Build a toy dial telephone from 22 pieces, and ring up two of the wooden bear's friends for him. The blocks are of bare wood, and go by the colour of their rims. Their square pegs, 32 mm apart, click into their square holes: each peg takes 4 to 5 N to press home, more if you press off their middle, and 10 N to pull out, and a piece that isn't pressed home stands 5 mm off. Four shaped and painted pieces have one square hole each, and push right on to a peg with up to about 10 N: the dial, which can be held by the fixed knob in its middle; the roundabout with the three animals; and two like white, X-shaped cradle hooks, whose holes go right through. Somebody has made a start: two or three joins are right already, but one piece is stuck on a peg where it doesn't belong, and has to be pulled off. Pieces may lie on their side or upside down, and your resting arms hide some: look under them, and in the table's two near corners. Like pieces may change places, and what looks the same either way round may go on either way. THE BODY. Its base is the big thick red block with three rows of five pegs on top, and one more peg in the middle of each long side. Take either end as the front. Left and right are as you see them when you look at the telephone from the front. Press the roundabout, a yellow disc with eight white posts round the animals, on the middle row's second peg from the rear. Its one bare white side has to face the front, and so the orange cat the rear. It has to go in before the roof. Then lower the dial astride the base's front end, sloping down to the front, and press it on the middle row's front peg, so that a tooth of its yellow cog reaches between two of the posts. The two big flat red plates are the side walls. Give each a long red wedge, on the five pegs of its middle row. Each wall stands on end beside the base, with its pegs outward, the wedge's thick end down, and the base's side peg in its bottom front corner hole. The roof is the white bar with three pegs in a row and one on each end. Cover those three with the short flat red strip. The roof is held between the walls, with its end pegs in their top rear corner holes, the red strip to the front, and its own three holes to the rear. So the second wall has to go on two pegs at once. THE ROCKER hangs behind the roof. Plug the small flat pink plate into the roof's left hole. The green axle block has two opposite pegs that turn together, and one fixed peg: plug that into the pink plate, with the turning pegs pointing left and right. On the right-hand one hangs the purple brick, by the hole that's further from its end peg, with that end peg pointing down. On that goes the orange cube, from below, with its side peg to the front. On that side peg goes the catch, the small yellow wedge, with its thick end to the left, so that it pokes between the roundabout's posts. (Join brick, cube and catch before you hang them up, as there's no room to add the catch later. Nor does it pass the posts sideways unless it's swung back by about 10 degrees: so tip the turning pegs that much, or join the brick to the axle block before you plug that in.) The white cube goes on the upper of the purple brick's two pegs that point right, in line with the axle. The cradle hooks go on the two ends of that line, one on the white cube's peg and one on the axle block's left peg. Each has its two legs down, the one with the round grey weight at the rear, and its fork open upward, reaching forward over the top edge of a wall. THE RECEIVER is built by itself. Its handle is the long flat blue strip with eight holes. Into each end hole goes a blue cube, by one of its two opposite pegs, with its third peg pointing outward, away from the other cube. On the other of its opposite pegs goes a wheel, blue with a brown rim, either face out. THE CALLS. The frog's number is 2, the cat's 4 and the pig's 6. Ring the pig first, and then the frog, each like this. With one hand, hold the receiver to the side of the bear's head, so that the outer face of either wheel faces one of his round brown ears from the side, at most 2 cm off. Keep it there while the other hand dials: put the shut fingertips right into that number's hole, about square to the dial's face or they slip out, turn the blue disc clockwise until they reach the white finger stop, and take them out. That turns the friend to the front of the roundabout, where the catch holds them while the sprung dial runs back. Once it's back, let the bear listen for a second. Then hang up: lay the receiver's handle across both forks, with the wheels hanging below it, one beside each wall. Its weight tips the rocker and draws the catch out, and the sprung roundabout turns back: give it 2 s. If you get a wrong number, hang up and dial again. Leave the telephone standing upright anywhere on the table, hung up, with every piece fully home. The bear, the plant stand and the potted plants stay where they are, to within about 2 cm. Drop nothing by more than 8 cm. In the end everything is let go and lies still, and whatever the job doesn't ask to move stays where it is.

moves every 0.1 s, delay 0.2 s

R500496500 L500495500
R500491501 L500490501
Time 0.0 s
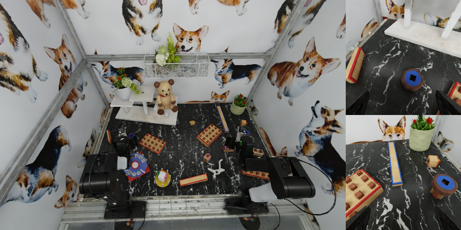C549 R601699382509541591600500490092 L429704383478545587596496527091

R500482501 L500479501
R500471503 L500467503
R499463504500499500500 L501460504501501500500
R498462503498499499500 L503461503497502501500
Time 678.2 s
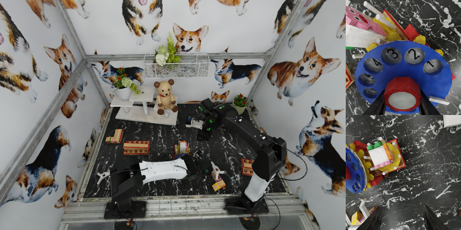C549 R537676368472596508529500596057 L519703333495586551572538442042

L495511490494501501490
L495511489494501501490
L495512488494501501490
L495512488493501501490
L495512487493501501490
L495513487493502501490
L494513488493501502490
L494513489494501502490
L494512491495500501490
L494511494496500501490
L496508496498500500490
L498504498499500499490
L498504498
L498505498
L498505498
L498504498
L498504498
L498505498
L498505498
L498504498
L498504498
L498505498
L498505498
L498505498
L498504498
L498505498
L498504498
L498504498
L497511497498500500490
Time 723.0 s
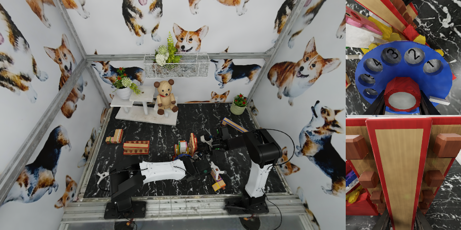C549 R537704364403525494493499600031 L519705334498586551572537441042

R488484501510496504490 L585471486497515464490
R488484501510496504490 L585471486497515464490
R488484501510496504490 L585471486497515464490
R492487504509498502490 L562483488496511474490
R496491507509500501490 L539494489495507484490
R499493510508502499490 L519500490495505493490
R502496512508504498490 L499506490494502501490
R505500514507506496490 L477509489493499511490
R509503517506508494490 L455513488492497520490
R509503516506508494490 L456513487492497520490
R508502516507507495490 L459513487492498519490
R507502515507507495490 L459512486492498519490
R507502515507507495490 L459512486492498519490
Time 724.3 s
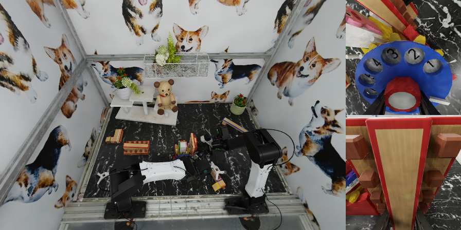C549 R537704364403525494493499600031 L519705334498586551572537441042

R503501506503504497490 L481506494497499509490
R498499497500500499490 L502499501501500499490
R498499497 L502499501
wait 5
L500500500500500500518
L500500500500500500518
L500500500500500500517
L496502497
L493504495497500503500
L493504494496500504500
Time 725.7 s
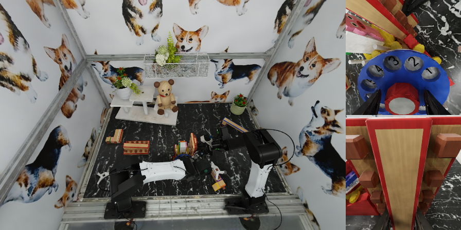C549 R537704364403525494493499600031 L521704335500584554573537443059

L493504494496500503500
L493504494496500503500
L493504494496500503500
L493498491496500503500
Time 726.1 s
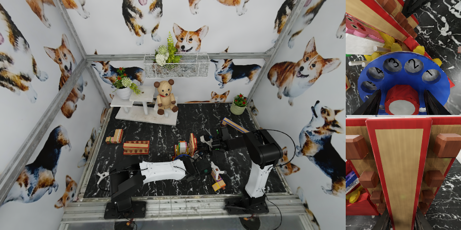C549 R537704363404526494493499600031 L521704335500584554573537443059

L494492487496500503500
L492481483496500503500
L492469481496499501500
L479459488495495497500
L464455496494492495500
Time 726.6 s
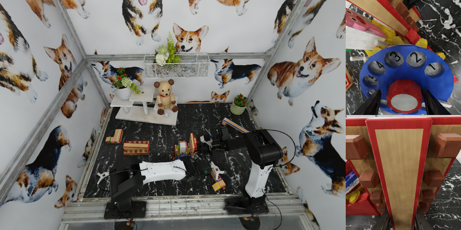C549 R536704363404526494493499600031 L519703333497585553572539442059

L454465505492489494507
L451479512490488495507
L454493512488490496500
L459504513487492496500
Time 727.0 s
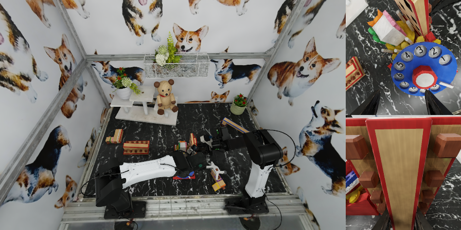C549 R536704363404526494493499600031 L511690336499585552579533448064

L465507515488494494500
L470507518490494492500
L475506520492495490500
L477505522494496488500
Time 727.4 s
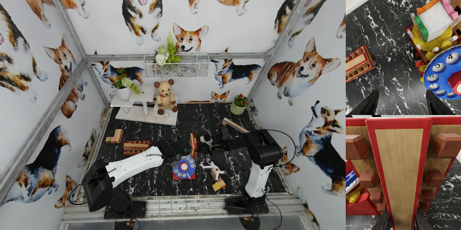C549 R537704363404526494493499600031 L496690344495589545587526458065

L479504523495496488500
L478503523497497487500
L479502523499498487500
L479502522500498487500
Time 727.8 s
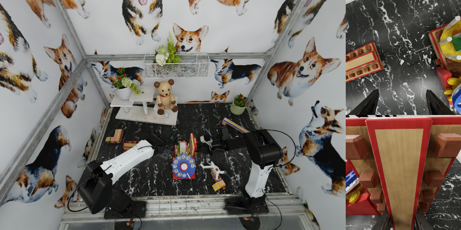C549 R537704363404526494493499600031 L486692353496591541592519466065

L478500522502498487500
L478499523503499487500
L477499523504499488500
L476497522505500488500
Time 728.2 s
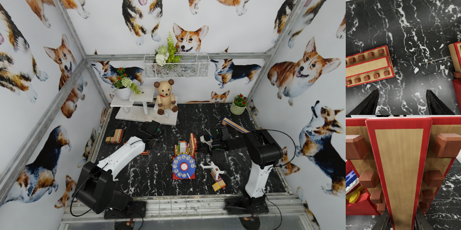C549 R537704363404526494493499600031 L475694362499591541596512475065

L476497522507500489500
L475497521507500490500
L475496520508500491500
L474495520509501491500
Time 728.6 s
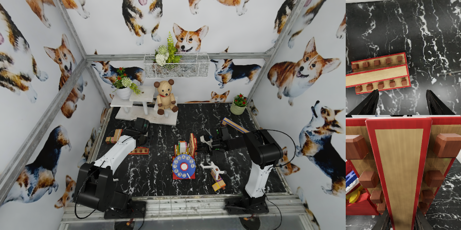C549 R537704363404526494493499600031 L462695369502590544599506484065

L473497520509501491500
L472498519509501492500
L472499519509501493500
L472501519509502494500
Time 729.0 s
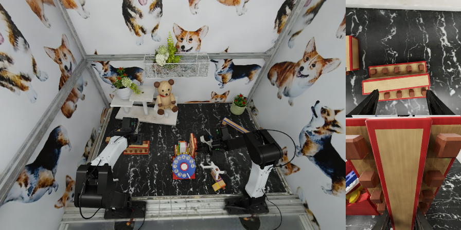C549 R537704363404526494493499600031 L449696375502586550600502491065

L472503519510502495500
L471503519510502495500
L471503519510502496500
L471505522510502496500
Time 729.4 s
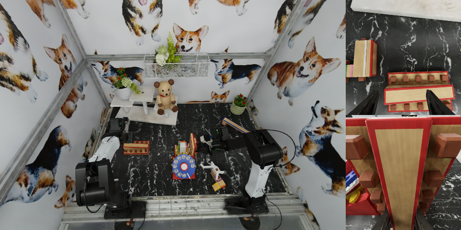C549 R537704363404526494493499600031 L434697380501582557600501498065

L473508524510503497500
L474510525510503497500
L477509525510503498500
L480506524511503498500
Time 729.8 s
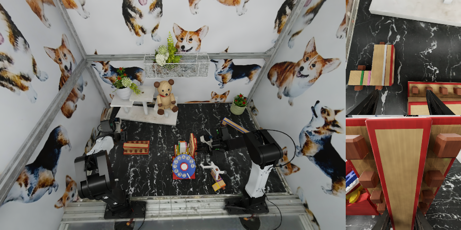C549 R537704363404526494493499600031 L421702384498579561600500503065

L484502523510504498500
L490497520510505498500
L495496519508505498500
L497495520508505498500
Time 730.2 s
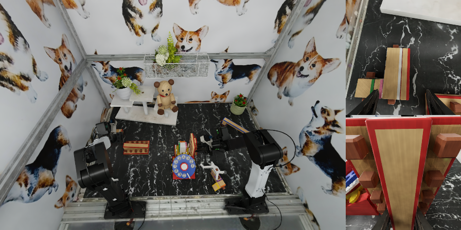C549 R537704363404526494493499600031 L412708388496577564600500506065

L498495519508505498500
L498495518507504498500
L498493517507504498500
L501493518507504498500
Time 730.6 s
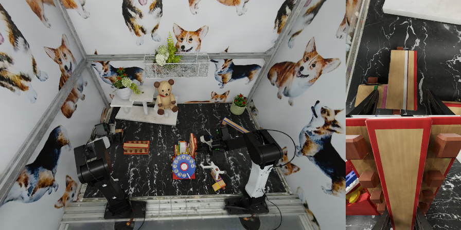C549 R537704363404526494493499600031 L410711390496576565600501505065

L502494518506504498500
L503494518506504497500
L504492516506504497500
L504491515506504497500
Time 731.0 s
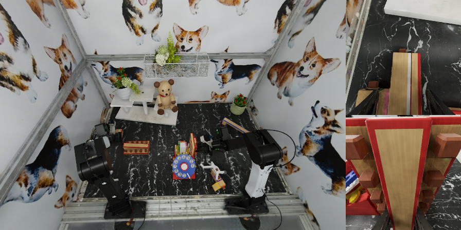C549 R537704363404526494493499600031 L408713392495575566600501506065

L505489513505504497500
L506490512505504497500
L506490511505504497500
L506491511504504497500
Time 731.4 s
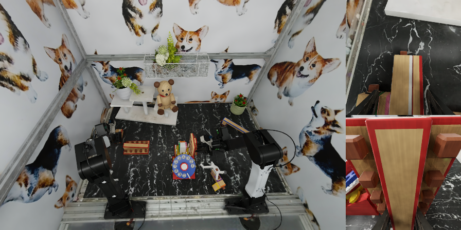C549 R537704363404526494493499600031 L408713393495574567600501506065

L506491511504504497500
L506491511504504497500
L506492510504504497500
L506492510504504497500
L506493509504504497500
L506494507503504497500
L506494507503503497500
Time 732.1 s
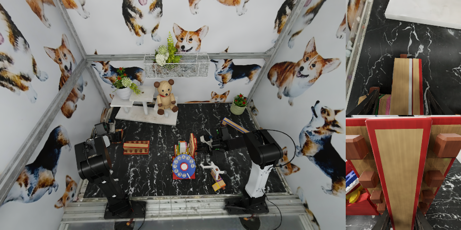C549 R537704363404526494493499600031 L408712394496573568600501505065

L505494507503503497500
L505494507503503497500
L505495507503503497500
L505494507503503498500
L504495507503503498500
L504495507503503498500
L504495507503503498500
L504494507503503498500
L504494507503503498500
L504494506503502498500
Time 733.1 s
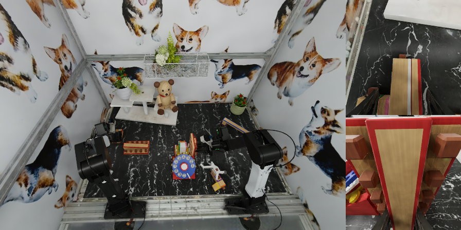C549 R537704363404526494493499600031 L408712394497573568600501504065

L504496505502502498500
L503496504502502498500
L503496504502502498500
L504499510503502498500
L504502516503503498500
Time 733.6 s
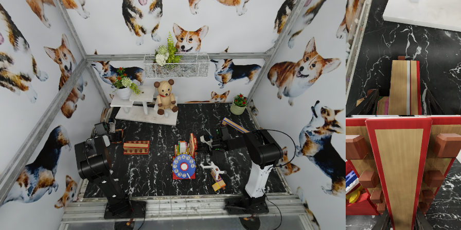C549 R537704363404526494493499600031 L409712395498573569600500504065

L503507519503503499500
L503507519503502499500
L503504515503502499500
L504501514503502499500
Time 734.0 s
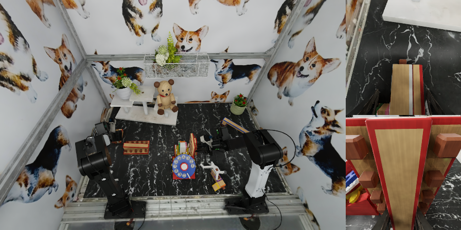C549 R537704363404526494493499600031 L408714397498573569600500503065

L504500513503502499500
L504500513503501499500
L505502512
L504503511501501499500
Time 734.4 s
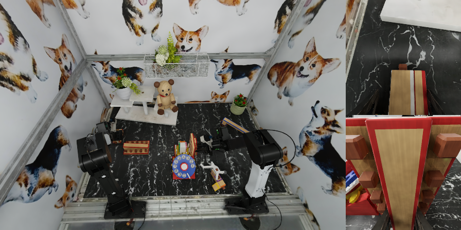C549 R537704363404526494493499600031 L408716399498572569600500503065

L503502509
L502502507
L503501505
L503500504
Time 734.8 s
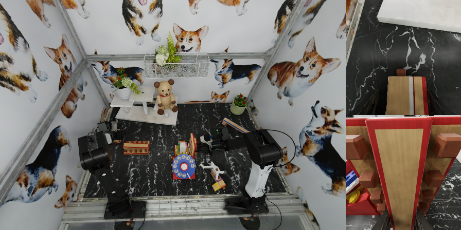C549 R537704363404526494493499600031 L408718402499572569600500502065

L503500504
L503500503
L503500504
L503500503
L503500503
L503500503
L503500503
L503500503
L503500503
L503500503
L503500503
L502499502
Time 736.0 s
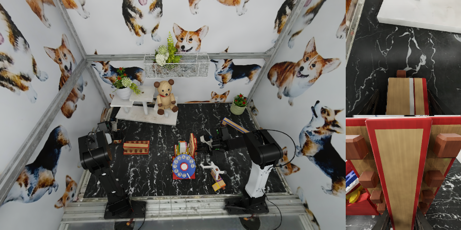C549 R537704363404526494493499600031 L408718402499572570600500502065

L501499501
hold
hold
L501499501500500499460
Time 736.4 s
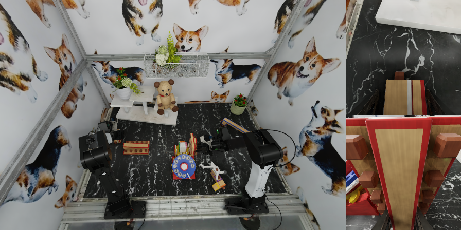C549 R537704363404526494493499600031 L409718403499572570600499502065

L500499501500500500460
L500499500500500500460
L501499500500500500460
L501500500500500500460
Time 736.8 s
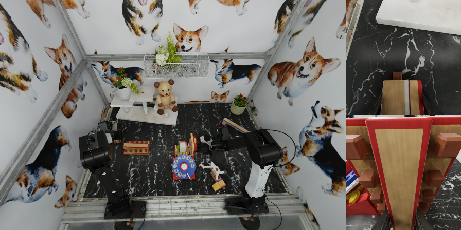C549 R537704363404526494493499600031 L409718403499572570600499502047

L501499500500500500460
L501500500
L501499500
L500499500
L501499500
L501493500
L500486500
L501473500
L501460500
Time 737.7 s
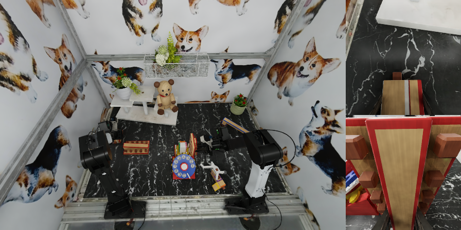C549 R537704363404526494493499600031 L409718403499572570600499502047

L517448501501507501490
L531440503502513502490
L547440501501519502490
L557446495499523501490
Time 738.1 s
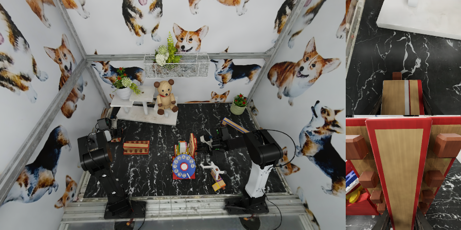C549 R537704363404526494493499600031 L410712403501573568600498500047

L561452487498525501490
L561454482498525501490
L561454477498526501490
L560453475499526501490
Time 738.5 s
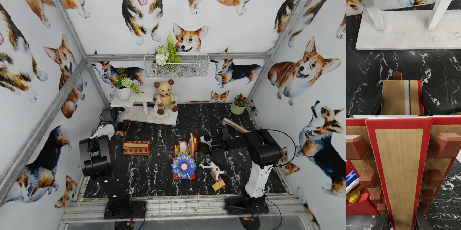C549 R537704363404526494493499600031 L425699405512573567598500483047

L554457474500525500490
L549463474500523500490
L544468474500521500490
L543471474500520499490
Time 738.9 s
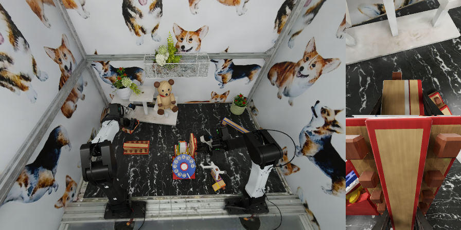C549 R537704363404526494493499600031 L443687400527575560591500459047

L544471474501521499490
L541470476502520499490
L542471476503520499490
L542472475503521498490
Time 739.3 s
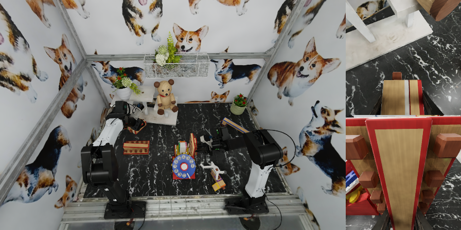C549 R537704363404526494493499600031 L458682394539577551581498441047

L539475476503519498490
L540477476503520498490
L542478476504521497490
L538479478504519497490
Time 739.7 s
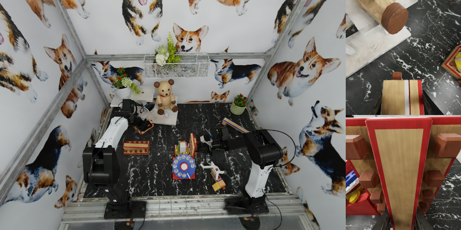C549 R537704363404526494493499600031 L468679389546577544570498429047

L539482478504520497490
L540485479503521497490
L537487481503519496490
L539493481502520496490
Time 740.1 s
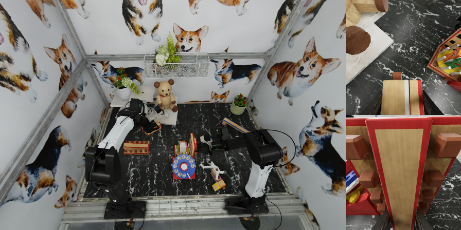C549 R537704363404526494493499600031 L480677384554576536557498418047

L540500480500520496490
L537502482500519497490
L539502480500520496490
L539500479501520496490
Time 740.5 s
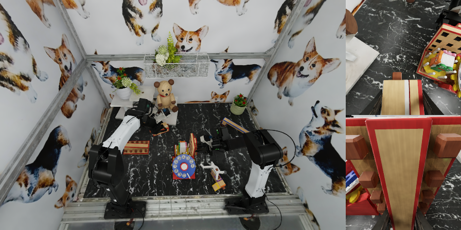C549 R537704363404526494493499600031 L494676379561575525539499408047

L537498479501519496490
L536498478501518495490
L531498479500516495490
L527498482500514495490
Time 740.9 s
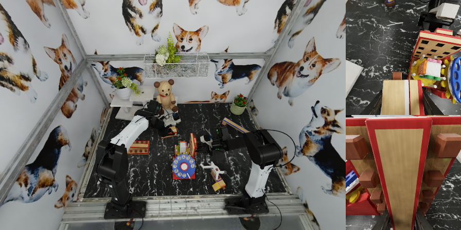C549 R537704363404526494493499600031 L505679374565574514522499402047

L520496487500511496490
L517496489501509496490
L514495491501507496490
L514496491500506496490
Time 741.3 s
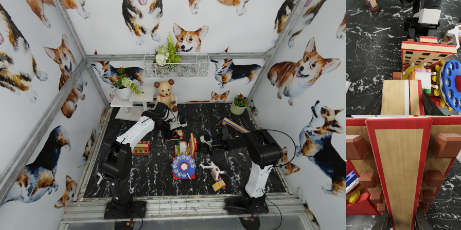C549 R537704363404526494493499600031 L513681370567574506511498401047

L513497492500506496490
L512498493500505496490
L511497495500504496490
L511497496500504496490
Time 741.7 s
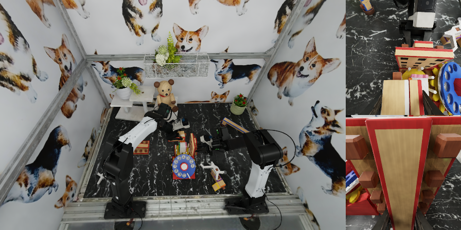C549 R537704363404526494493499600031 L516682368567574504507499400047

L511498496499503496490
L508497496499503496490
L506495496500502496490
L504493496500502496490
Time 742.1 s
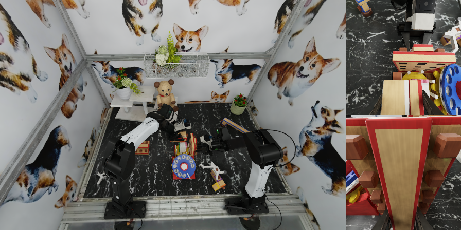C549 R536704363404526494493499600031 L519684368568573503505499400047

L503493495499502497490
L502494494499502497490
L502494494498502497490
L502494494498502497490
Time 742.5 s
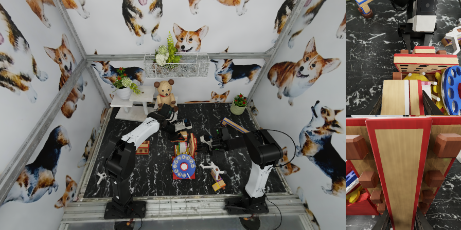C549 R536704363404526494493499600031 L519684369568573504505500400047

L502494494498502497490
L502494494498502497490
L502494494498502497490
L502495494499502498490
L501496495
L500496497
L500496497
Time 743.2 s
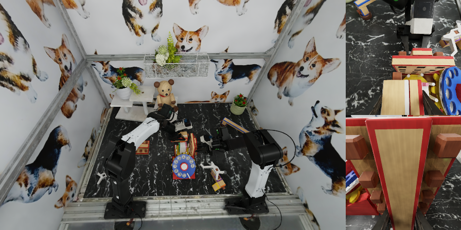C549 R536704363404526494493499600031 L520683368570572502504499400047

L500496497
L500496497
L500496498
L500496498
L500496498
L500496498
L500496498
L500496498
L500496499
L500496499
